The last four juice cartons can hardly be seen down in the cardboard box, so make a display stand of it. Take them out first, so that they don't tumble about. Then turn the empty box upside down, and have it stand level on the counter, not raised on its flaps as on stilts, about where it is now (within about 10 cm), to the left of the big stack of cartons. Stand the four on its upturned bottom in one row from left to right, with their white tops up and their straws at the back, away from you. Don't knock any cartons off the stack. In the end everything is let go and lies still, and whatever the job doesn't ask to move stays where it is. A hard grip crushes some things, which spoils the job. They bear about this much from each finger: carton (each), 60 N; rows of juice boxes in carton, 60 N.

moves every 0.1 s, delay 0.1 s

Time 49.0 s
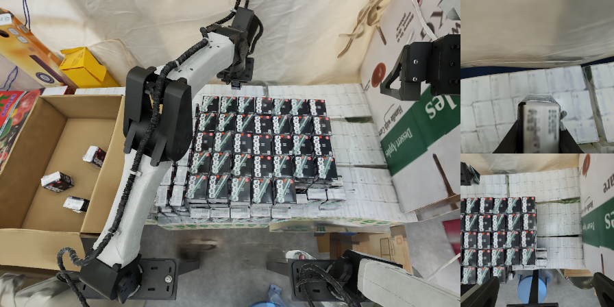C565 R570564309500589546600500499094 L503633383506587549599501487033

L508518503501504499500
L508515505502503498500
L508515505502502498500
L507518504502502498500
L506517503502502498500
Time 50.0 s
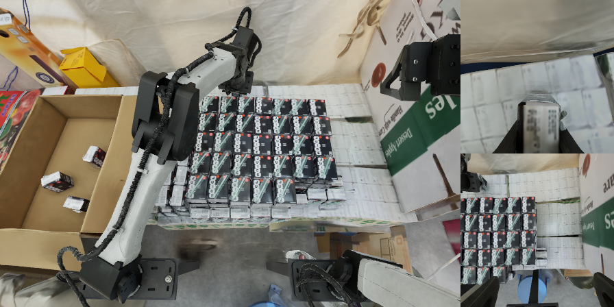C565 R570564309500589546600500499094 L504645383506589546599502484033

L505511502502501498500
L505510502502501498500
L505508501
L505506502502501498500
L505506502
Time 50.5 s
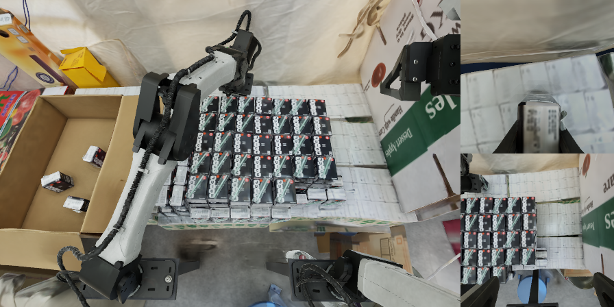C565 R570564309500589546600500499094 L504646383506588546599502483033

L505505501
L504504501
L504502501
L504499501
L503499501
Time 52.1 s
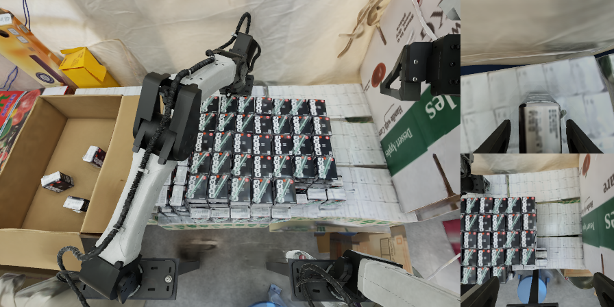C565 R570564309500589546600500499094 L504647384508588547599500483056

L500424501507490496500
L498409500510484493500
L499415501510485493500
L494412497512482493500
L486419492511479494500
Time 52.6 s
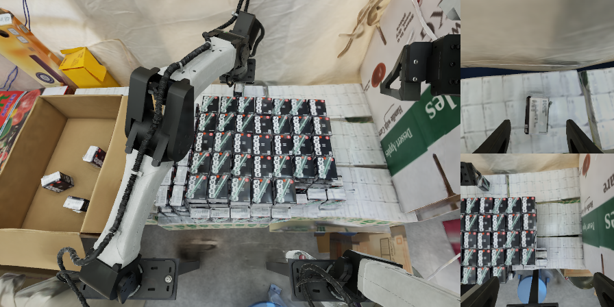C565 R570564309500589546600500499094 L505628385508583554600494494056

L473433483508476496500
L464442479506475496500
L462452478505477497500
L459461479505478498500
L456467479505479499500
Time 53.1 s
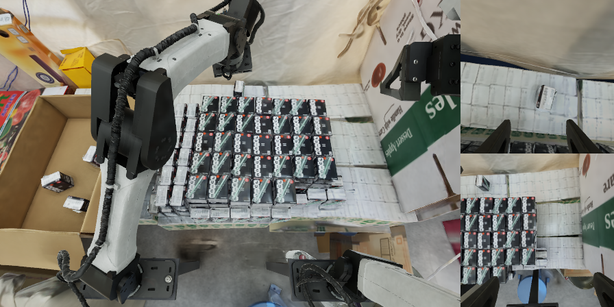C565 R570564309500589546600500499094 L497616377498582557598491516056

L451470479505478499500
L461469488506482498500
L462466489507482498500
L461467486507482498500
L455470479505481499500
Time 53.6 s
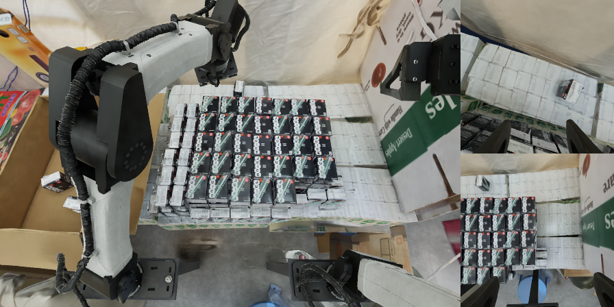C565 R570564309500589546600500499094 L484616369488584553594492534056

L463470486506484500500
L462470486506484500500
L460473482505483500500
L453476475504481500500
L461474482505484501500
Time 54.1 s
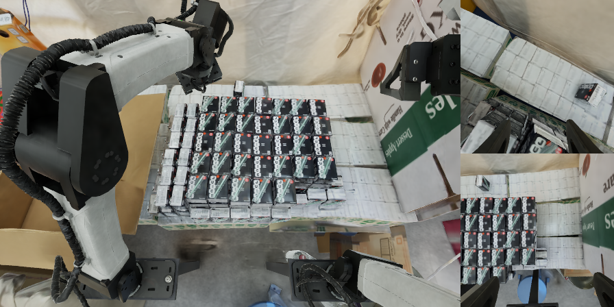C565 R570564309500589546600500499094 L472615362480584550587492549056

L461473481505484501500
L460475479504484501500
L453478472502482501500
L461478479502484502500
L460478476502484502500
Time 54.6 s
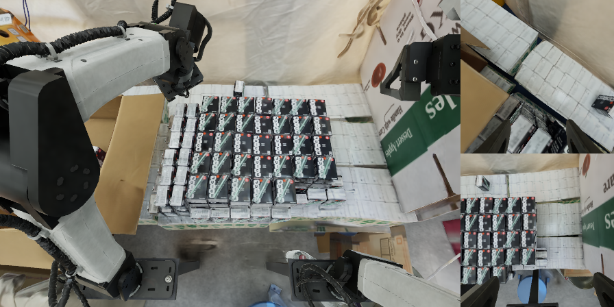C565 R570564309500589546600500499094 L459612356473584547578490562056

L460481472501484502500
L453483466500482502500
L460481473500484503500
L460481473500484503500
L460483470500484503500
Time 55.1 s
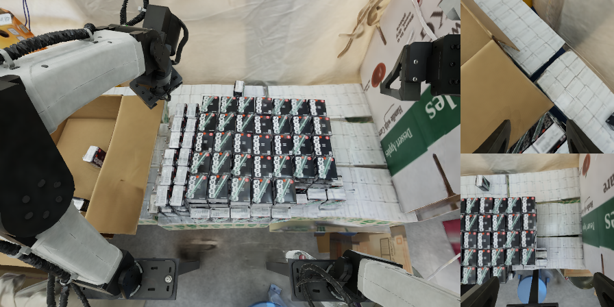C565 R570564309500589546600500499094 L448611350467585542567489573056

L453484464499482503500
L460483469499485503500
L462482470499485503500
L462484468499485503500
L455486462498483503500
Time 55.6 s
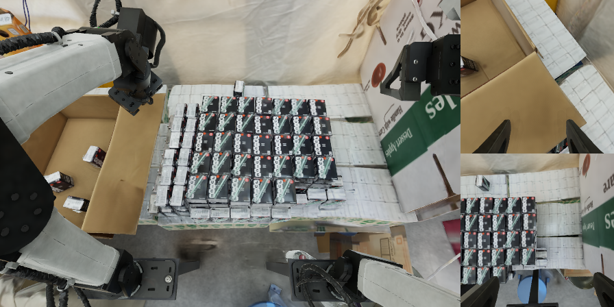C565 R570564309500589546600500499094 L435611342462586535555490583056

L463485467498485503500
L464484468498485503505
L464485467498485503505
L458486461497483503500
L464486466497486503500
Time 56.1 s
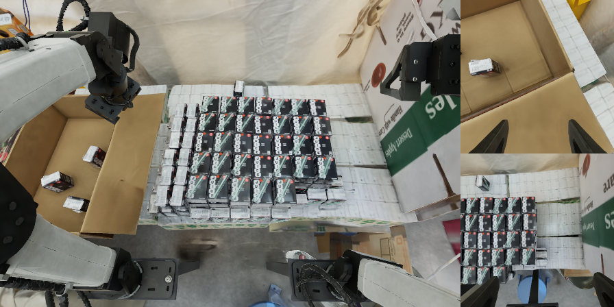C565 R570564309500589546600500499094 L422610335458587527540491591061

L466486466497486503500
L466487464497486503500
L460487460497484503500
L467486465497486503500
L469486466497487503500
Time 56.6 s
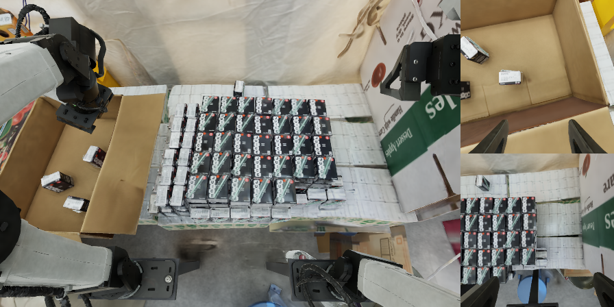C565 R570564309500589546600500499094 L408610326454587518523492597061

L469487465496486503500
L463486460496484503500
L470486464496486503500
L471485465496487503500
L470485465496487503500
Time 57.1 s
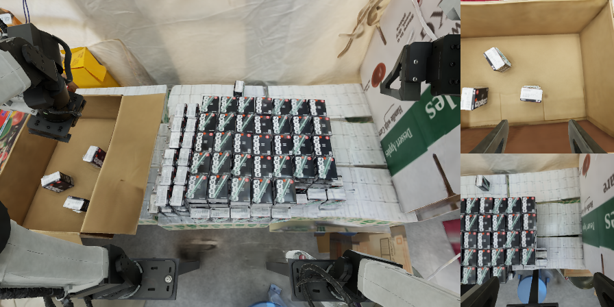C565 R570564309500589546600500499094 L396610319453588509509495599061

L464484462496484503500
L471484467497487503500
L472485469497487503500
L470486470496486503500
L465487468496483502500
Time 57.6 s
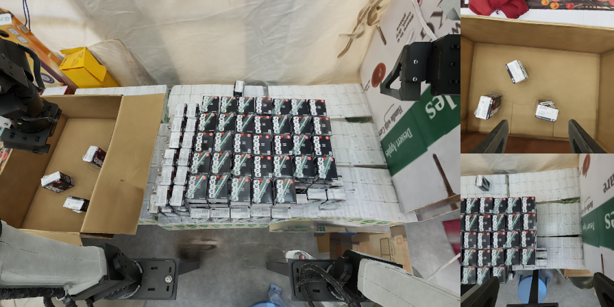C565 R570564309500589546600500499094 L385610310453588500493496600061

L464498467495479502500
L469512469494477501500
L481513475494482501500
L489518482495481502500
L493519488497482503500
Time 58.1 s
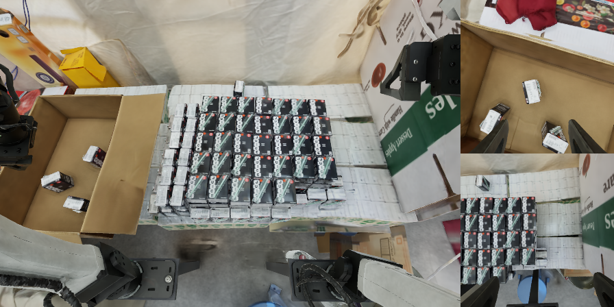C565 R570564309500589546600500499094 L374616302456589488471499596061

L495523489497481503500
L496517490497485504500
L496513489497488504500
L497511489497491504500
L498513488496493504500
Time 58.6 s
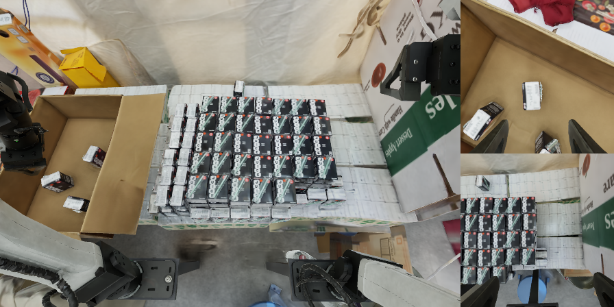C565 R570564309500589546600500499094 L373625303458589483458498591061

L499513487495494503500
L499510487495495503500
L499507489495495503500
L499506488495496503500
L499507488495496502500
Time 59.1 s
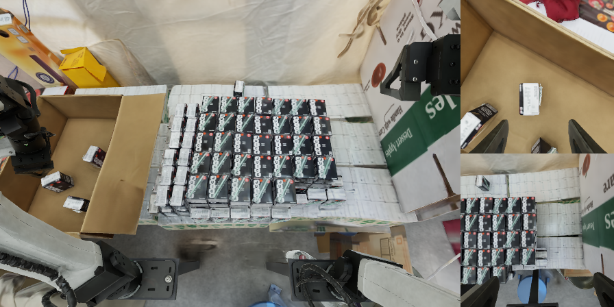C565 R570564309500589546600500499094 L373630303458589482455497589061

L500507487495496502500
L500504487494496502500
L500502487494497502500
L500499487494497502500
L500498487494497502500
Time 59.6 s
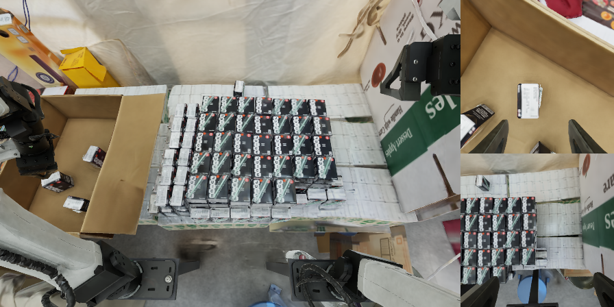C565 R570564309500589546600500499094 L373632303458589481454497589061

L501498487494497502500
L501498487494498502500
L501499487494498501500
L502499489495499500500
L503499492496499499500
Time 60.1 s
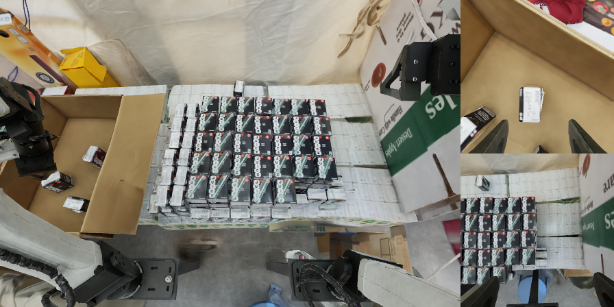C565 R570564309500589546600500499094 L372632301456587479452498588061

L503500494
L502500496
hold
hold
hold
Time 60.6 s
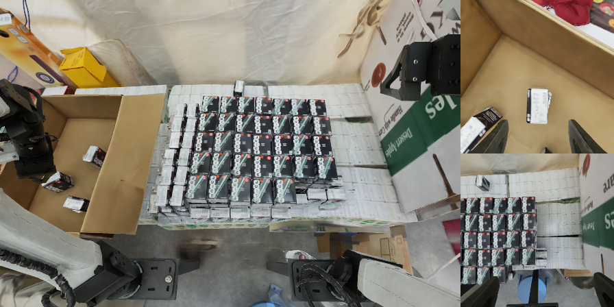C565 R570564309500589546600500499094 L373631299457587475451501587061

hold
L499511501
L498523500
L497530500
L494530503503501501500
L491522507505501503500
L490512510506501504500
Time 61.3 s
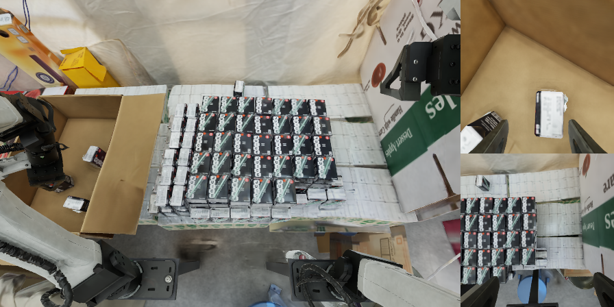C565 R570564309500589546600500499094 L374641296460587472451505587061

L491510510505501503500
L492510509504502503500
L493511507503502502500
L494511506503502502500
L493510506503501502500
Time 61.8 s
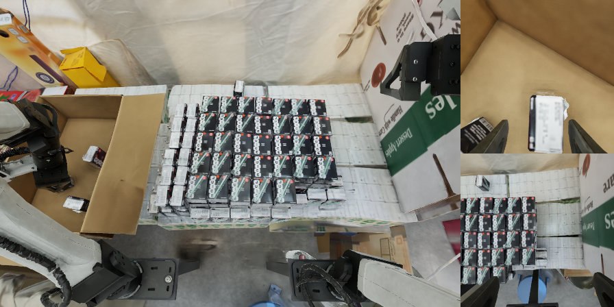C565 R570564309500589546600500499094 L373645297459587474451503587061

L493510506503501502500
L493509506503501502500
L494507505503502502500
L495503506503502502500
L495501506503502501500
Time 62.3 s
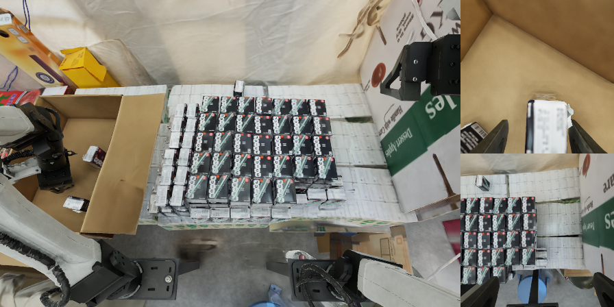C565 R570564309500589546600500499094 L373648297458587474451503587061

L494500506503501501500
L494500506503501501500
L495500506503501501500
L496500507502501501500
L497500506
